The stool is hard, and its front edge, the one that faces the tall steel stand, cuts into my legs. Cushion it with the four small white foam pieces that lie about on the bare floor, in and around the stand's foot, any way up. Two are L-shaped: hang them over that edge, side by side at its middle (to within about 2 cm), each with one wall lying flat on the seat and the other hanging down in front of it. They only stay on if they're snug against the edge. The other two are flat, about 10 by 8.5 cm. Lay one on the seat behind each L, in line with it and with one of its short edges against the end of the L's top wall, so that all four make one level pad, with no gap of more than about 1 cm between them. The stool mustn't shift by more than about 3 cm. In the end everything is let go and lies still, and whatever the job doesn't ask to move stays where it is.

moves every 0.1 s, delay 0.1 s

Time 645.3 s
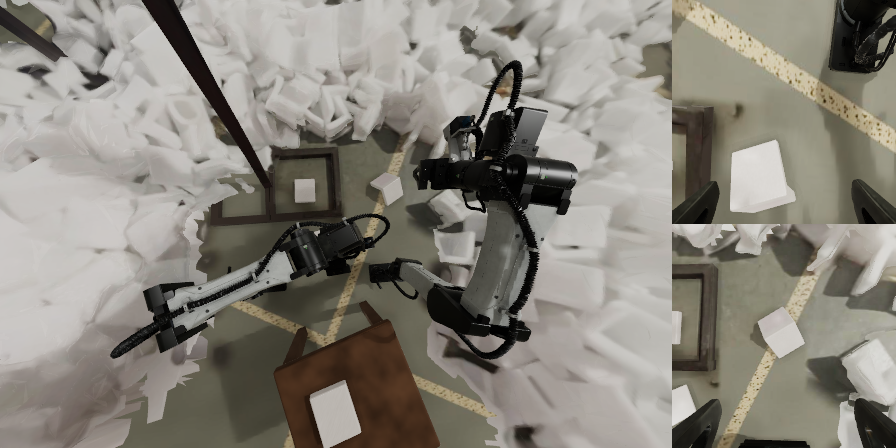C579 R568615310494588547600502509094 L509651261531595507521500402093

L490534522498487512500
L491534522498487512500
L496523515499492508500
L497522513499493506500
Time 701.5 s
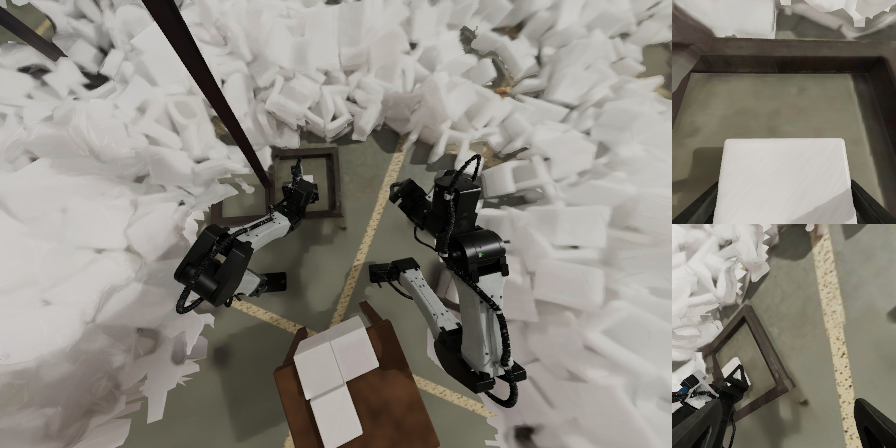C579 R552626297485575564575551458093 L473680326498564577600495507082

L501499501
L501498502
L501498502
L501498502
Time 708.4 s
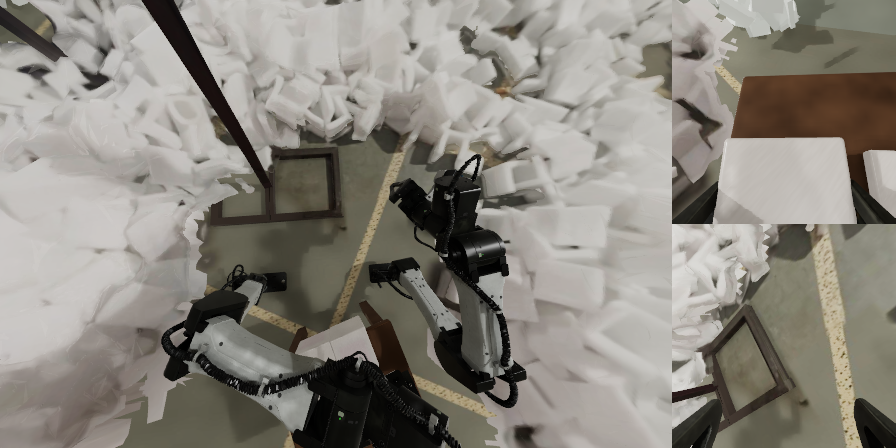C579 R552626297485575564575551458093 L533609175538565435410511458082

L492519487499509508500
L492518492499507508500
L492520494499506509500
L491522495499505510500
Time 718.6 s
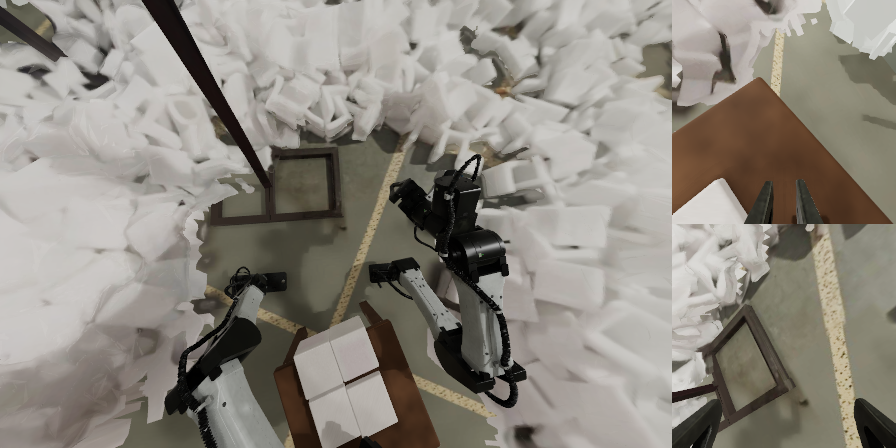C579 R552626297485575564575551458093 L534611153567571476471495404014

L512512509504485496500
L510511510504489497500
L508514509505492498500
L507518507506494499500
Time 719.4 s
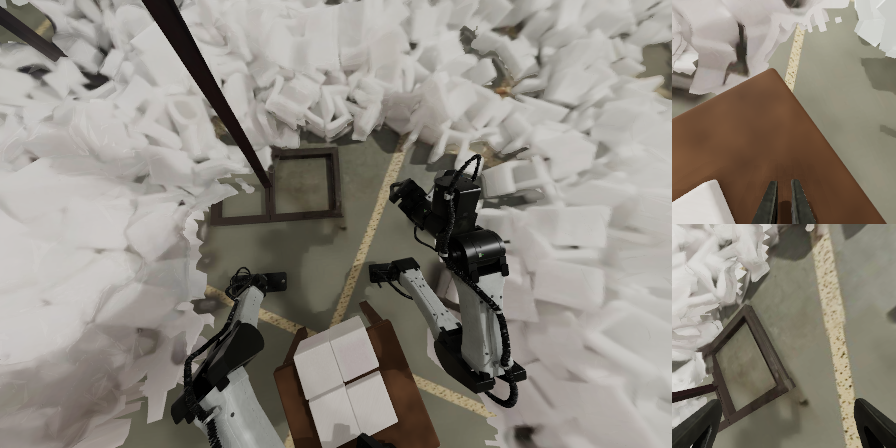C579 R552626297485575564575551458093 L535617153568572486482498402010

L502503515503496498500
L502497515502496497500
L500495516501497497500
L498495518502497497500
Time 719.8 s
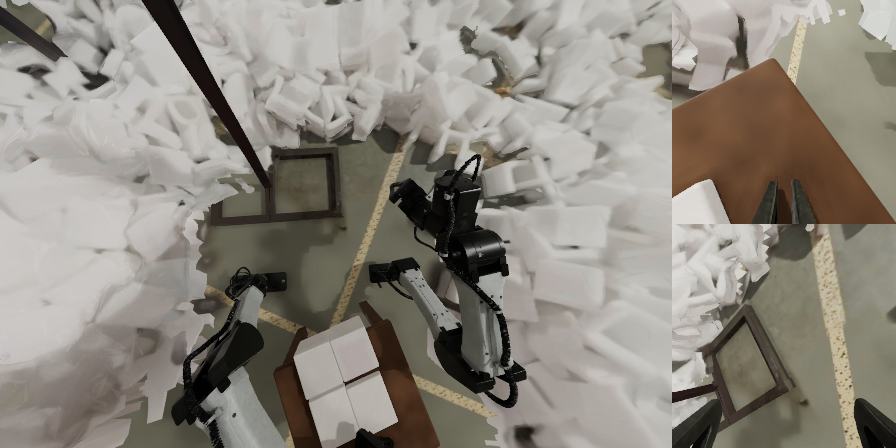C579 R552626297485575564575551458093 L535620153568573487482499402010

L498495519502497497500
L498495518502497498500
L499495518502497498500
L499495517503497498500
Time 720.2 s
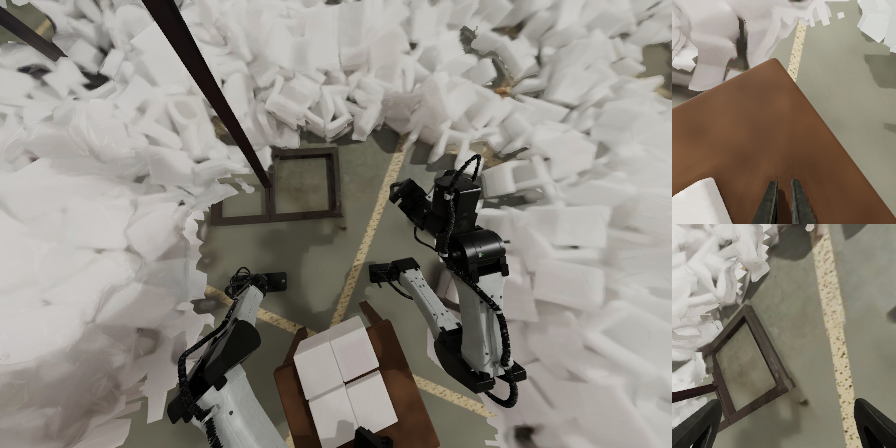C579 R552626297485575564575551458093 L534619154568572486483498402010

L499495517503497498500
L499495517503497498500
L499495515503497498500
L500495511503497498500
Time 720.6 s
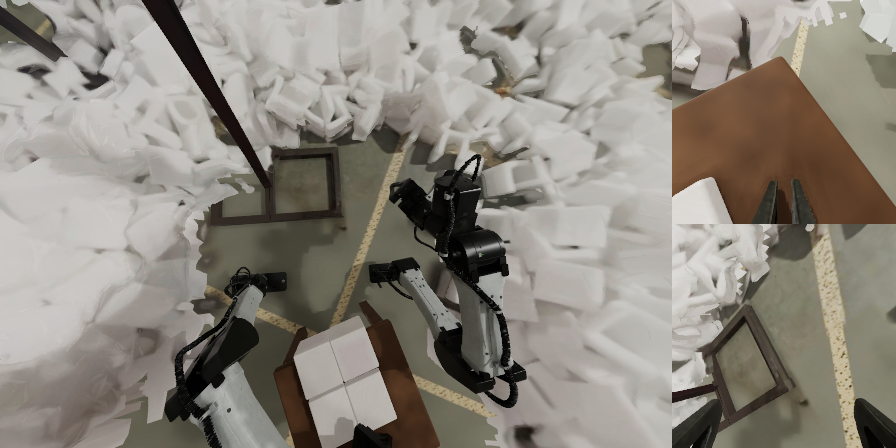C579 R552626297485575564575551458093 L534619156568572487484498401010

L500496506
L499497503
L499497501
L499497500
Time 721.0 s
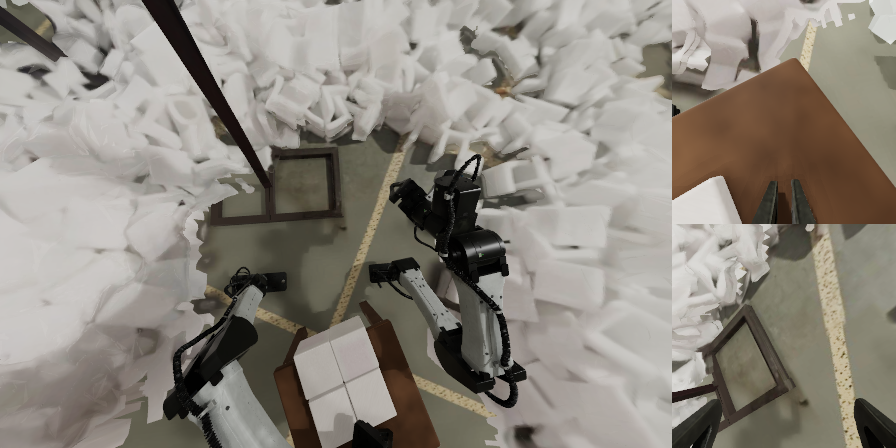C579 R552626297485575564575551458093 L535619158570571491486501401010

L499497499
L499498498
L500498498
L500498499
L500498499
L500498499
L500498499
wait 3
L502492495497501499500
L503485492496501497500
L503478492494501495500
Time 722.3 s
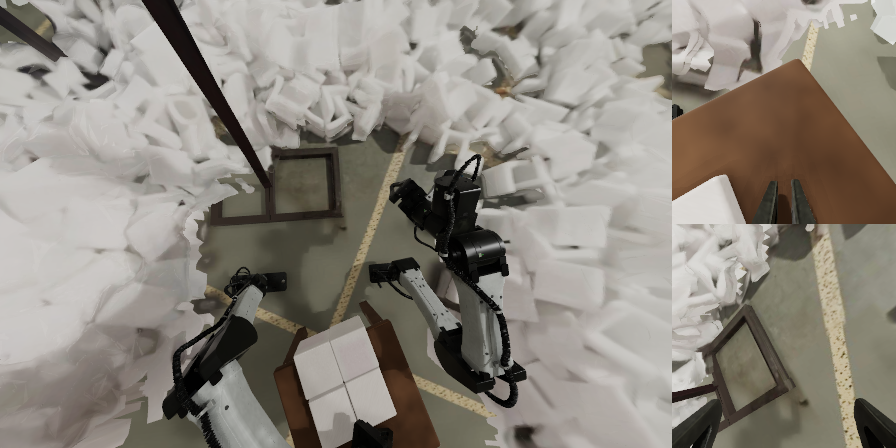C579 R552626297485575564575551458093 L535618158570571491486501401010

L502476494494501495500
L498476494494502495540
L494469492493503494540
L489464491492504493540
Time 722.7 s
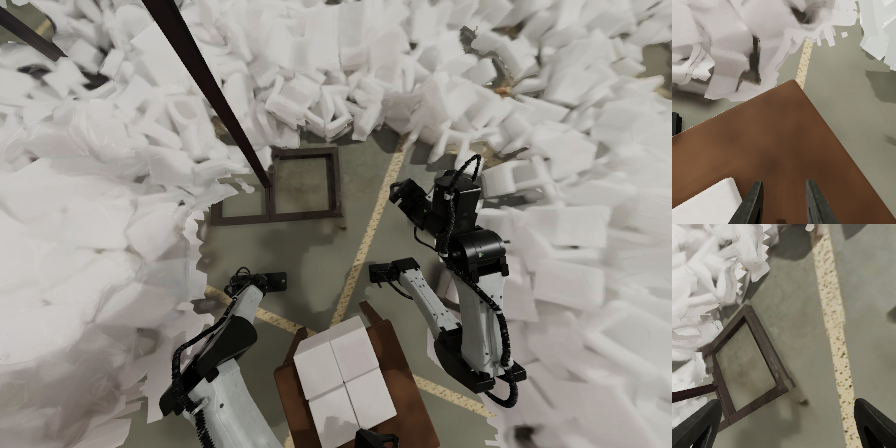C579 R552626297485575564575551458093 L535611158573567488486497401040

L485461488492505493540
L483463489492506493533
L482466489492505494514
L488478492495504496500
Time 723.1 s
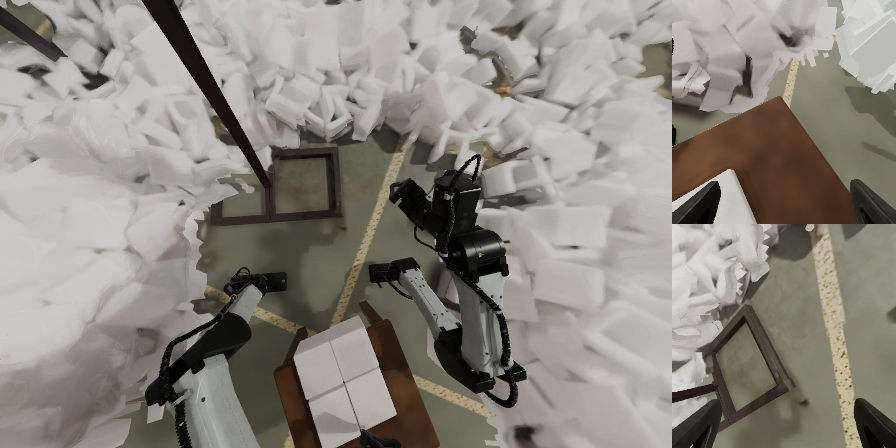C579 R552626297485575564575551458093 L531600156578560480482491402092

L494488492497503498500
L499497494
L500501494
L500501494
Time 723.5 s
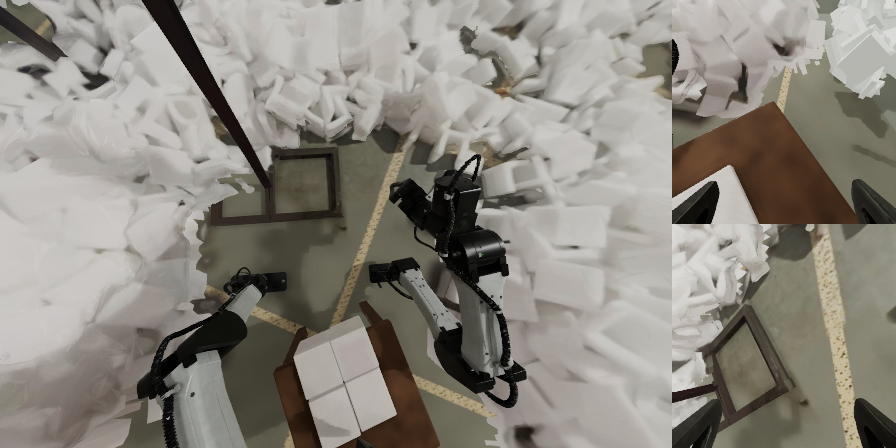C579 R552626297485575564575551458093 L528595156579557477480488403093

L500501494
L500501494
L500503494
L500504495
L501505496
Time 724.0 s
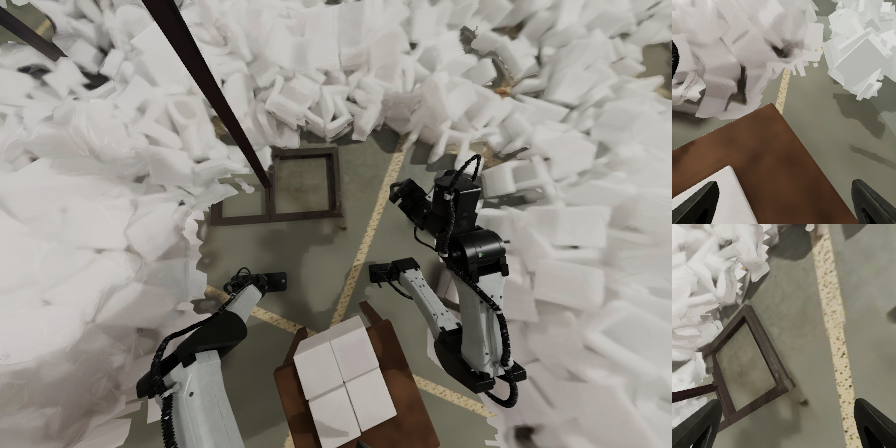C579 R552626297485575564575551458093 L528594155579556476480488403093

L501505496
L501505497
L501505497
L501505497
L502504497
L501503498
hold
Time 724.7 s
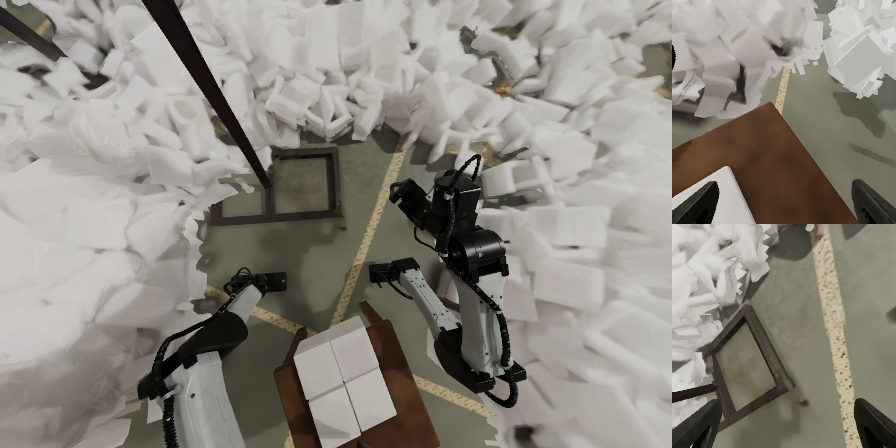C579 R552626297485575564575551458093 L528595155579557476479488403093

hold
hold
hold
hold
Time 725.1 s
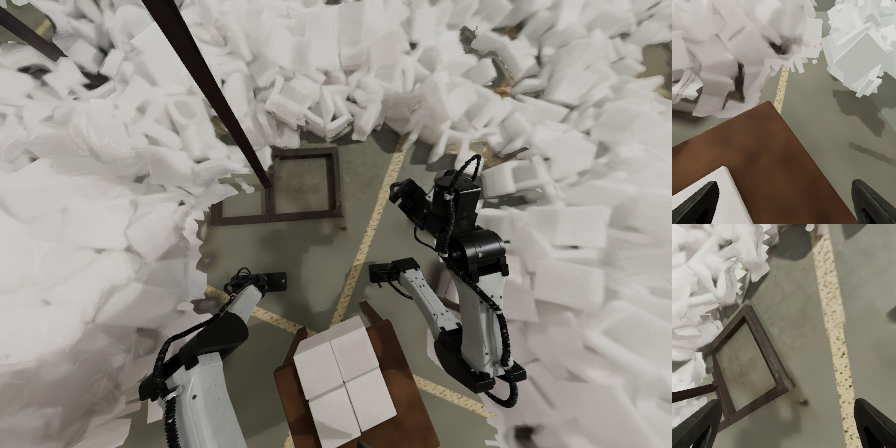C579 R552626297485575564575551458093 L528596154578557476479488403093

hold
hold
hold
hold
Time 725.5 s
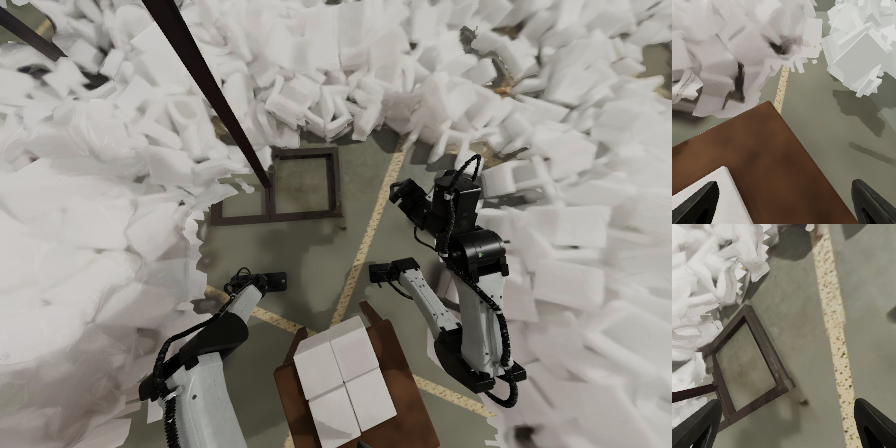C579 R552626297485575564575551458093 L528596154578557476479488403093

done
